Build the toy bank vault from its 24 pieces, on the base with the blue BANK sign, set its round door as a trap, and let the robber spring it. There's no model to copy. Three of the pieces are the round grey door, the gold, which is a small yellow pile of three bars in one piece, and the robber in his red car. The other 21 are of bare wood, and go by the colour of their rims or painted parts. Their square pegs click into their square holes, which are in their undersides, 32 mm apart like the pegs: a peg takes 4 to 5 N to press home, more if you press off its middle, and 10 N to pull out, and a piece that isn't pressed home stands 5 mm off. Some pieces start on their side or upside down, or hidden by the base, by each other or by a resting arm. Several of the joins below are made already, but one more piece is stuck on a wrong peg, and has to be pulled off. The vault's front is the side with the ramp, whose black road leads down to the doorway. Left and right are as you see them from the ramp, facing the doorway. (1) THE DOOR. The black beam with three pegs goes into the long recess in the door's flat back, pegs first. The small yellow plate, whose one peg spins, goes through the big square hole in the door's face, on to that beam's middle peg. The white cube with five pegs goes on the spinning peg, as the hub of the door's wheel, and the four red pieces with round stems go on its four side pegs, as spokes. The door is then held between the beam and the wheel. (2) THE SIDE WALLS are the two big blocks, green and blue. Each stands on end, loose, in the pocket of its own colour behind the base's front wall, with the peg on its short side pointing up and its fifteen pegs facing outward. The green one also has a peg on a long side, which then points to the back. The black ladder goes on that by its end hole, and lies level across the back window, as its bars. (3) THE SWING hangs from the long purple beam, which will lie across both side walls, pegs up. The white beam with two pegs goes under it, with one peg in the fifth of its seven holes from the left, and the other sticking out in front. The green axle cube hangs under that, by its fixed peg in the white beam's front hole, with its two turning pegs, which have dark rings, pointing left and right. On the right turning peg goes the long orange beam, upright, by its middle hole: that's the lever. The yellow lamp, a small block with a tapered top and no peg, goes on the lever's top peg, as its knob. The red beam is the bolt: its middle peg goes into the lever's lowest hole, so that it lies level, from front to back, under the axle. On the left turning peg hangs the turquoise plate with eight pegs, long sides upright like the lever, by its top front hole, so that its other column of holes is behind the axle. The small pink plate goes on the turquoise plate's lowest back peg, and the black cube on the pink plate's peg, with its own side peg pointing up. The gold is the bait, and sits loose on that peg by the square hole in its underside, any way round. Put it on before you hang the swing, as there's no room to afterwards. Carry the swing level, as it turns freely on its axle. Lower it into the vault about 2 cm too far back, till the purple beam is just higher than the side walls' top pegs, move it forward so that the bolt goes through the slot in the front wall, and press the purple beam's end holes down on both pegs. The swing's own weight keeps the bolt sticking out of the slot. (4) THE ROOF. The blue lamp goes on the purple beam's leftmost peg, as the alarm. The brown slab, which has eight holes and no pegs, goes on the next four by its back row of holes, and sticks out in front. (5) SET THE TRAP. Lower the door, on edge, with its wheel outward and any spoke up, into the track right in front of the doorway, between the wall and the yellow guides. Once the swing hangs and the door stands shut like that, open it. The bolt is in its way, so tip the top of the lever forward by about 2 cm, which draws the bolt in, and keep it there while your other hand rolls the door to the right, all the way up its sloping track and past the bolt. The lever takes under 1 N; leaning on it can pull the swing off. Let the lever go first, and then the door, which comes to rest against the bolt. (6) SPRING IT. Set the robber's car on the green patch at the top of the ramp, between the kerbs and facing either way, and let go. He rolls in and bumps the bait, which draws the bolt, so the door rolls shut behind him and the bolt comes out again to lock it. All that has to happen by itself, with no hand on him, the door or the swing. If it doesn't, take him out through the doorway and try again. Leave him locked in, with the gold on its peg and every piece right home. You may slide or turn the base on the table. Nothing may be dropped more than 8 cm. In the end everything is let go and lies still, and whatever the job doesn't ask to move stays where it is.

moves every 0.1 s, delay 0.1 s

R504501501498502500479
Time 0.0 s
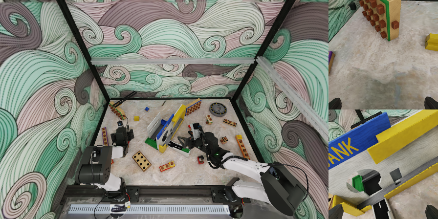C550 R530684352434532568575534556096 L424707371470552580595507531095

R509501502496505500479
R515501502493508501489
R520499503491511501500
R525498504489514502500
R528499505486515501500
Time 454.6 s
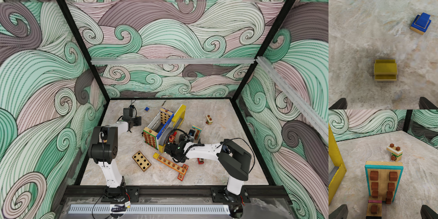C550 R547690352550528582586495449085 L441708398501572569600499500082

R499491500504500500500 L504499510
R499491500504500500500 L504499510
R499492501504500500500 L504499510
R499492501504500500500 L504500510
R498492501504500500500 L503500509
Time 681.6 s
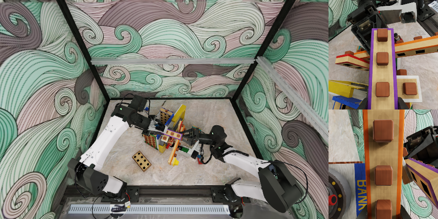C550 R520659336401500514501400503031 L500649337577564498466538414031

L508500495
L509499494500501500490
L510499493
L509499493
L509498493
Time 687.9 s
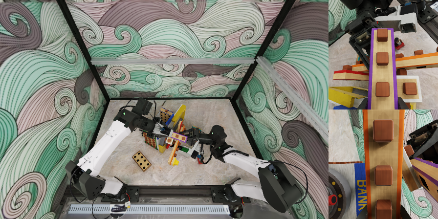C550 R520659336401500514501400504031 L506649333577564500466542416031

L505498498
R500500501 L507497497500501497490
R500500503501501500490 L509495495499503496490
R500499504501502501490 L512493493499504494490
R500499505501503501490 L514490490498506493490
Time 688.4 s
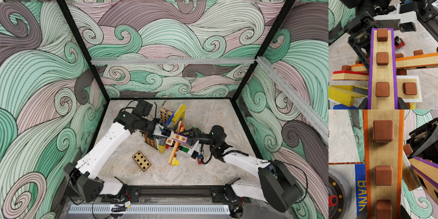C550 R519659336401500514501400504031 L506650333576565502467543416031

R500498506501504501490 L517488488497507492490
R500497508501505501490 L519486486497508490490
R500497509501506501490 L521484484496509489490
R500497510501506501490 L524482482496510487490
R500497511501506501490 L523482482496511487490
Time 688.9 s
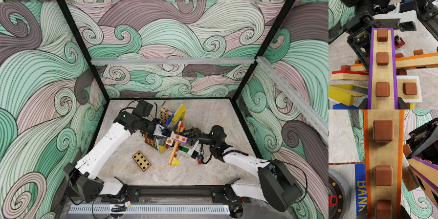C550 R519659336401500513501400503031 L506650332576565503467542416031

R500497511501506501490 L523482482496511487490
R500498509501506501490 L520485486497509489490
R500498507501505500490 L517487489498508491490
R501498506500504500490 L516489491498506492490
R501498506500504500490 L516489491498506492490
R500499505500503500490 L514490493498505493490
R501499504 L512491495499505494490
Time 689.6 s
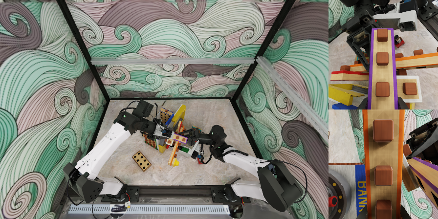C550 R519659336401500513501400503031 L506650332575566503467542415031

R501499502500502500490 L510493497500504495490
R501499501 L509494499500503496490
R501499501500501500490 L508495499500503496490
L508495499500503496490
L508495499500503496490
L508495499500503496490
L508495499500503496490
L508495499500503496490
L508495499500503496490
L507495499500503496490
L507495499500502497490
L507496499500502497490
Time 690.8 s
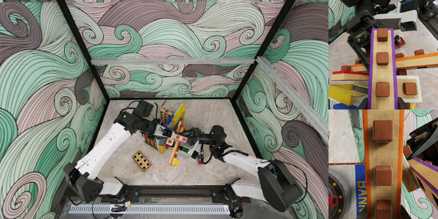C550 R520659336401500513501400503031 L506650332575566504467543416031

L507496499500502497490
L506496499499502497490
L506496499499502497490
L506496499499502497490
L506496499499502497490
L506496499499502497490
L506496499500502497490
L506496499500502497490
L506495498500502497490
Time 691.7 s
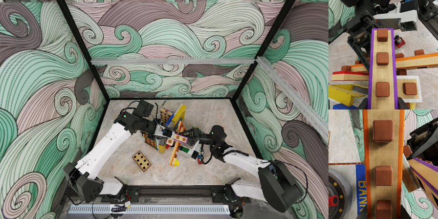C550 R520659336401500513500400504031 L506650332575566504467543416031

L506495498500502497490
L501497500
L497498501500501498490
L493499502500501499490
L489500503500500500490
L486500505
L484501506500500499490
L483501505
R500500498 L484503504
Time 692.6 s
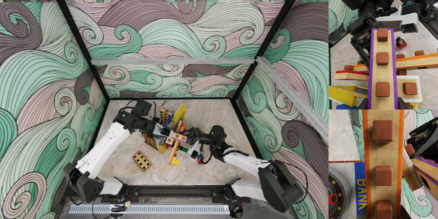C550 R520659337401500515501400503031 L505648334578562502467544417031

R500500497 L483506505500499503490
R500500497 L482507506500498503490
R500500497 L479508508499498504490
R500500497 L479509508499498504490
R500500498 L482510505498498505490
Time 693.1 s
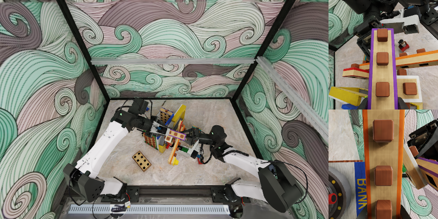C550 R520659337401500515501400503031 L503647336581558502468547418031

R500500498 L484508502499497505490
R500500498 L486507500499497506490
R500500498 L486508500498497506490
L486508500498497506490
L486508500499497506490
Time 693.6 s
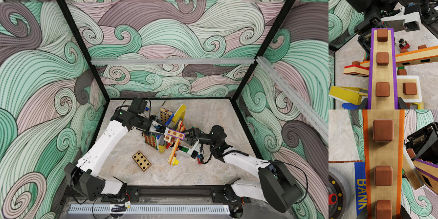C550 R520659337401500515501400503031 L503647336582557501468547418031

L486508501499497506490
L485508501498496506490
L485508501498496506490
L485508501498496506490
L485508501498496507490
L485509501498496507490
L485508501499496507490
L485508501499496506490
L485508501499496506490
L485508501499496507490
L485508501499496507490
L485508501499496506490
L485508501499496507490
L485508501499496507490
L485508501499496507490
L485508501499496506490
L485508501499496506490
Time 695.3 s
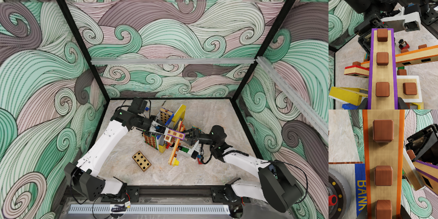C550 R520659336401500514501400503031 L503647336582557501468547418031

L487508501499497506490
L488508500499497506490
L488507500499497506490
L488507501499497506490
L488507501499497506490
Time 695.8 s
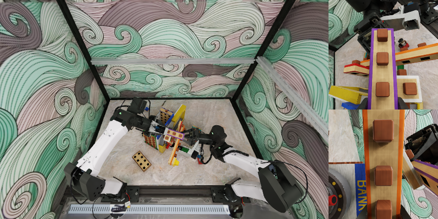C550 R520659336401500514501400503031 L502647336582558501468547418031

L488507501499496506490
L488507501499496506490
L489507501499496506490
L489506501499496506490
L489506501499496506490
L489506501499496506490
L488506501499496506490
L488507502499496506490
L489505502499497505490
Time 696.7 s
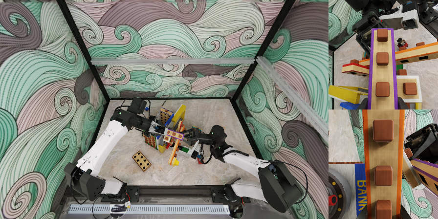C550 R520659336401500514501400503031 L502648336581559500467546417031

L491504502500497504490
L491504502500497504490
L492504502500497504490
L492504502501498504490
L492504502501498504490
L492504502501498504490
L492504502500497504490
L492504502500497504490
L493503502500498504490
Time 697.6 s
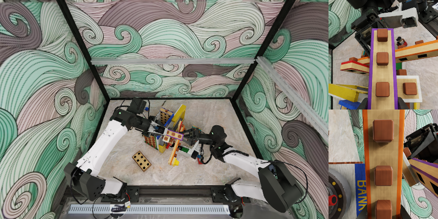C550 R520659336401500514501400503031 L501649336580559501468545417031

L493503501500498503490
L494502501500498503490
L494503502500498503490
L496503500500498503490
L499503498501498503490
L501502497501499503490
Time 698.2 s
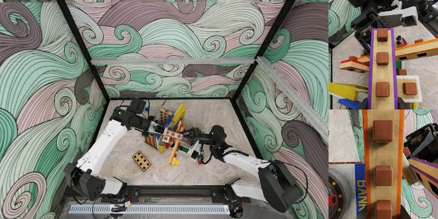C550 R520659336401500514501400503031 L501649336580560501468545417031

L502502496501498502490
L503501494
L504501494
L503503494500498502490
L504505495499498503490
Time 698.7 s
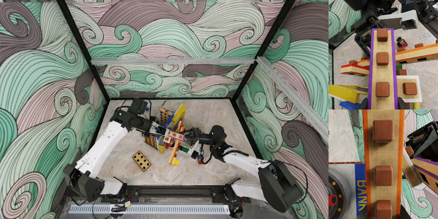C550 R520659336401500514501400503031 L503647334580560502467546418031

L503506495499498503490
L504506495499498503490
L501505497500498502490
L499505498500497502490
L497505499500497502490
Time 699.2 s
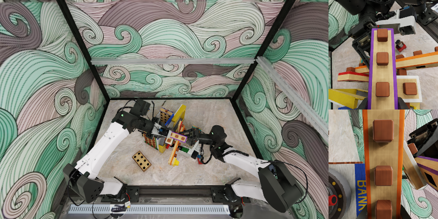C550 R520659336401500514501400503031 L505648333580560501466546418031

L497505499500497502490
L498505499500498502490
L498505499500498502490
L498505499500498502490
L497505499500498502490
L497505499500498502490
L497505499500498503490
L497505499500498502490
L497505499499498502490
L498505498
L497505498
L497505498
L497505498
L498505498
L498505498
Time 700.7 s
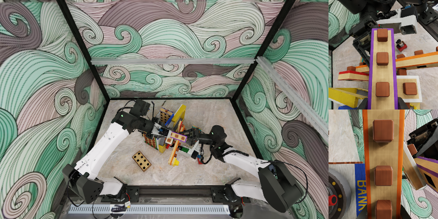C550 R520659336401500514501400503031 L505648333580560502467546417031

L498504499
L498503499
L498503499
L498503499
L498503499
L498503499
L499502499
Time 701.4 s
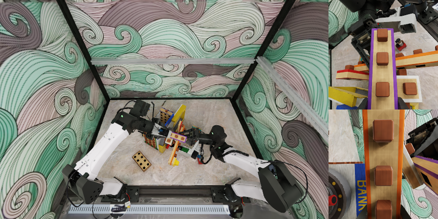C550 R520659336401500514501400503031 L505649333579561502468545417031

hold
hold
hold
L501501500502500500490
L501500499503499500490
L501500500
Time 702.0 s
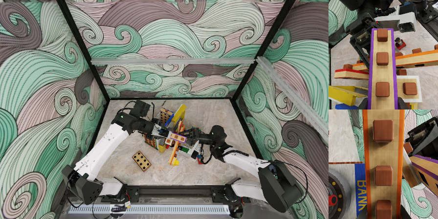C550 R520659336401500514501400503031 L505649332579562503467545417031

L501498501
L501498503
L501500503
L501500502
L501500502
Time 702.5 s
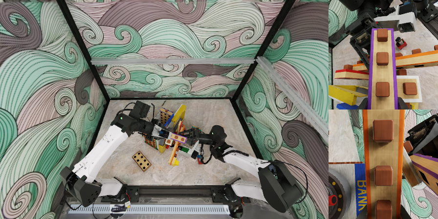C550 R520659336401500514501400503031 L505649332579562505468547417031

hold
hold
hold
hold
L502500501
L502500501501500500490
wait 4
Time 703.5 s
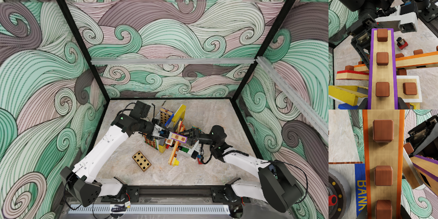C550 R520659336401500514501400503031 L505649332579561505468548418031

hold
L502500499501500499490
L503500498
L504499497
L504497497
R500500501 L506494495501502497490
R500500503500502500490 L509493493500504496490
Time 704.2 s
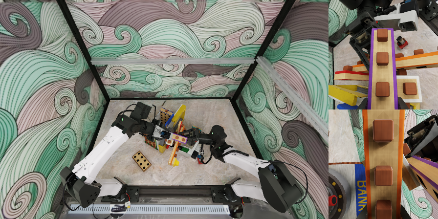C550 R520659336401500514501400503031 L506650332578562506469548418031

R499500504 L511491491499505495490
R499499505501503501490 L513489489499506493490
R499499507501504501490 L515488487498507492490
R499498508501505501490 L518486484497509491490
R499499509501506501490 L520485482497510490490
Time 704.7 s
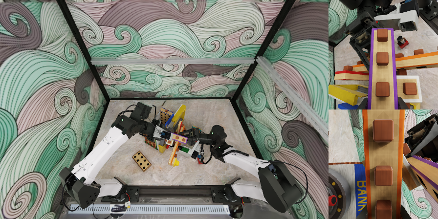C550 R520659336401500513501400503031 L506650332578562507469548418031

R499499511501506501490 L522483480496511489490
R499498511501506501490 L522483481496511488490
R499497511501506501490 L522483481496511488490
R499498509501505501490 L518486485497509490490
R499498507501504501490 L516488487498508492490
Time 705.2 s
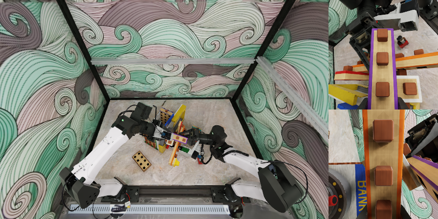C550 R520659336401500513501400503031 L506650332578563507469548418031

R499499506500503501490 L514490489498507493490
R499499506500503501490 L514489490498507493490
R499499505 L512491491499506494490
R499499503500502500490 L510493493499505495490
R499500502 L509494495499504496490
R499500501500501500490 L507496497500502497490
L506496498500502497490
L507496498500502497490
L507496498500503497490
L507496498500503497490
L507496498500503497490
L507496498500503497490
L507496497500503497490
L507496498500503497490
L506496498500503497490
L506496498500503497490
L506496498500503497490
L506496497500503497490
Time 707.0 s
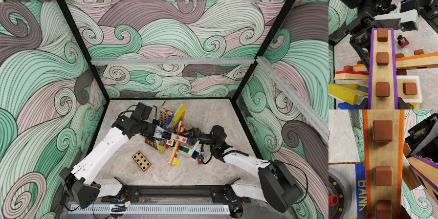C550 R520659336401500514500400504031 L506650332577563508469548418031

L507496497500503497490
L507496497500503497490
L502497499500502498490
L498498500
L493499502500501499490
L490500503500500500490
R500499498 L487499504499501499490
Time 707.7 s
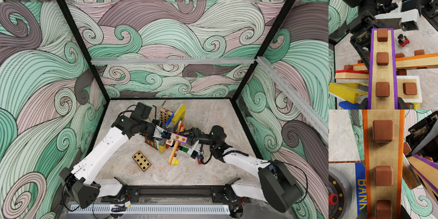C550 R519659337401500516501400504031 L506650332577563509469549418031

R501499497 L487499504
R501500497 L485500505499502499490
R501500498 L488501503
R501500498 L488501503
R501500497 L488500504499501500490
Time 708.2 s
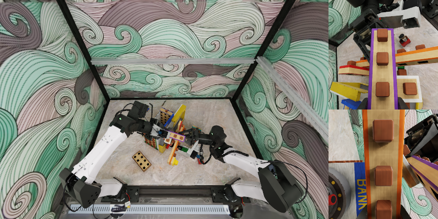C550 R519659337401500516501400503031 L503649334579561507469550419031

R502500497 L487499506
R502500498 L487498506499501499490
R502500498 L489498503
R502500498 L491498501
R502500498 L493498499
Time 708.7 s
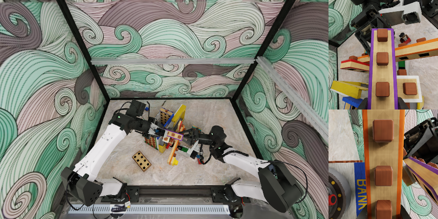C550 R519659337401500516501400503031 L501650336580559506469550419031

R502500498 L493498500
R502500498 L493498500
R501500497 L493499501
R501500498 L493498501
L493499501
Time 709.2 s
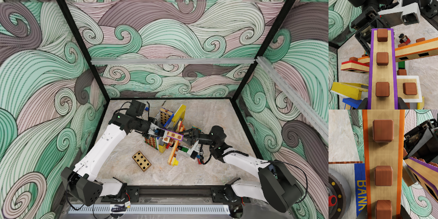C550 R519659336401500515501400503031 L501649336581559506469551420031

L493499501
L493499501
L493499501
L493499501
L494499501
L496499500
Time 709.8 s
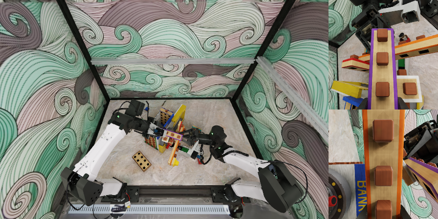C550 R519659336401500514501400503031 L500649336580559506469550419031

L498500499
hold
L501500498
L503500497
L504500496
L505500496
L507499494
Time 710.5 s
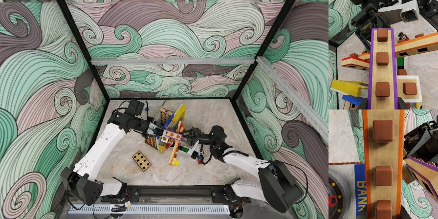C550 R519659336401500514501400503031 L500649336580560505469550419031

L507499494
L506500495
L505500496
L504501496502497502490
L504502496502497502490
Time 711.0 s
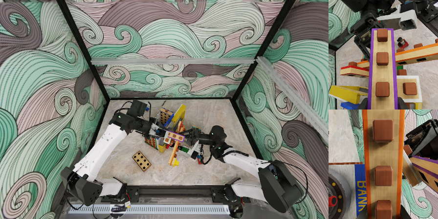C550 R519659336401500514501400503031 L503648333581559503468549419031

L503503496502497502490
L503504496501497502490
L502504498501497502490
L500504500501497502490
L499504501501497502490
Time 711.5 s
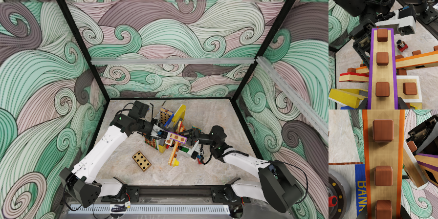C550 R519659336401500514501400503031 L505648332581559503467550420031

L498504501501497502490
L498504501501497502490
L498504501501497502490
L498504501501497502490
L498504501501497502490
L499503500501497502490
hold
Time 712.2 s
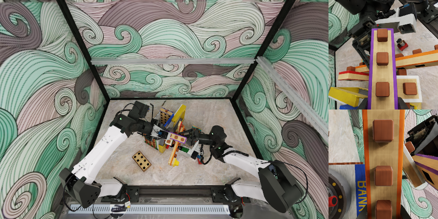C550 R519659336401500514501400503031 L504648332580560504468549419031

hold
hold
hold
hold
hold
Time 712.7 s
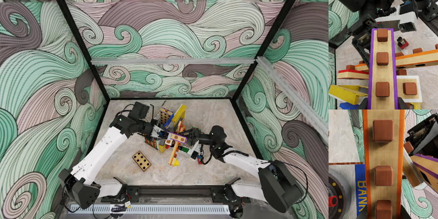C550 R519659336401500514501400503031 L504649332579561506469549419031

hold
hold
L500500500
L501501500501500500490
hold
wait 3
